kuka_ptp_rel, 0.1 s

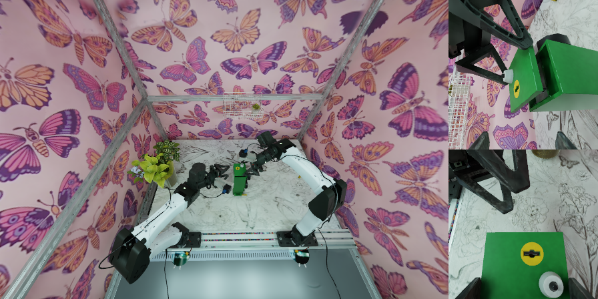R joints 28 98 97 -67 -40 -55, 288 -29 258, -4 70 -71, 100 3 -2, 75. L joints -31 60 40 2 25 85, 268 62 258, 53 -80 -29, -35 11 -93, 56. Camera -114 77 889, 65 0 -76, -1 -100 0

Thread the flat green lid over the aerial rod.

R: PTP_REL {A1 -0.01, A2 -0.26, A3 -1.21, A4 0.95, A5 0.00, A6 -0.01}
R: GRIP(34.4)
L: GRIP(56.1)
